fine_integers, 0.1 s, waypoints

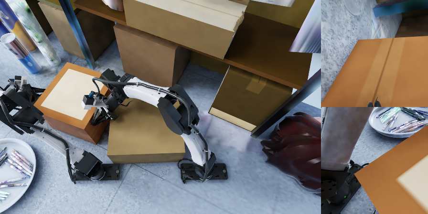R 163 223 163, -60 68 -42, 79 57 -21, 0. L 342 486 121, 64 -61 -46, 18 -46 87, 0. Camera -171 -35 890, 49 -1 -87, -1 -100 1
16296,22289,16293,-10410,-17345,-3867,0,34233,48603,12118,20148,6174,6322,0

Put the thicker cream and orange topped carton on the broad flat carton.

16249,22148,16540,-10683,-17588,-3841,0,29153,50736,8030,21804,4731,6769,0
